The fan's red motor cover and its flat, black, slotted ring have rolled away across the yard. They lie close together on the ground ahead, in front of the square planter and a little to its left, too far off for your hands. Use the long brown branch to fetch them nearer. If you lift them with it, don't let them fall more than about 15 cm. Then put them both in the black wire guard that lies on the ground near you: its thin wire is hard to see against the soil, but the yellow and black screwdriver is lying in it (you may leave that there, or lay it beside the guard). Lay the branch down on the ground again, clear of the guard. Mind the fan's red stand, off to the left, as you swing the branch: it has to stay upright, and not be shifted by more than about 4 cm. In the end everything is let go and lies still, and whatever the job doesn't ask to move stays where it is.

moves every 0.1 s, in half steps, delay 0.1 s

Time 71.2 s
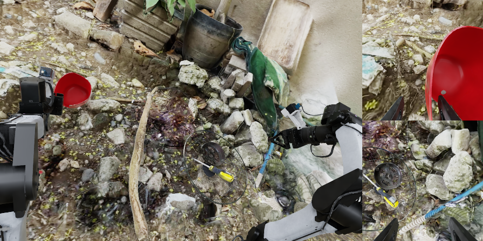C545 R641629370478587544589500546070 L437664391489545589599500512046

L506474522510498501500
L507472519510498501460
L507470519510498501460
L506470518510498501474
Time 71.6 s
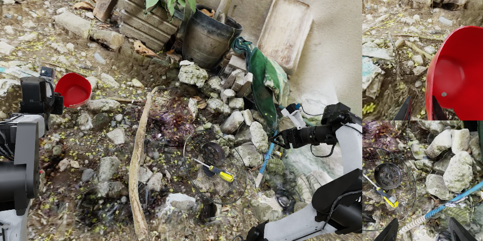C545 R641629370478587544589500546070 L437665392489545589599500512005

L504472518510498501495
L504474518508498500500
L504474518508498500500
L504474518508496500500
L504474518508496500496
L504474516508496500496
L504474516508498500496
L504474516508498500496
L504474516508498500496
L504474516508498500496
L504474516508498500496
L504474516508498500496
L502474517508496500496
L502474515508496500496
L502476515508498500496
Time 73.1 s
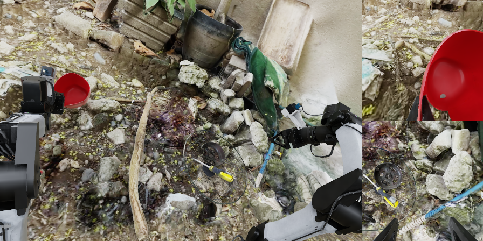C545 R641629370478587544589500546070 L437664392489544589599500513005

L505476514508498500496
L505476514508498500496
L505476514508498500496
L505476514508498500496
L505476514508498500496
L503476513508500500496
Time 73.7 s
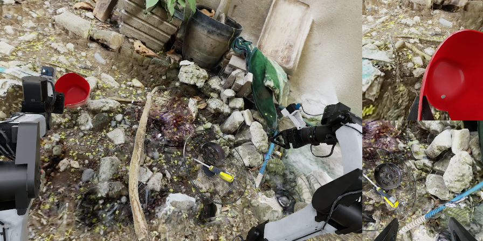C545 R641629370478587544589500546070 L438664393488544589599500513005

L501478511508500500496
L498482506506500500496
L497486503
L499488504
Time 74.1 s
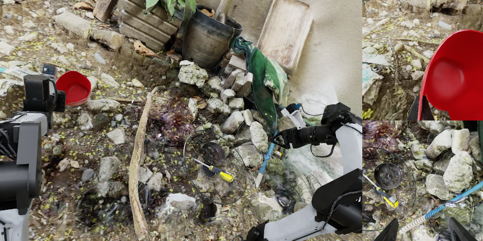C545 R641629370478587544589500546070 L438663393488543590599500513005

L497488503
L497488503
L497488503
L497488503
L497488503
L499488504
L499488504
L499490502
L499492502
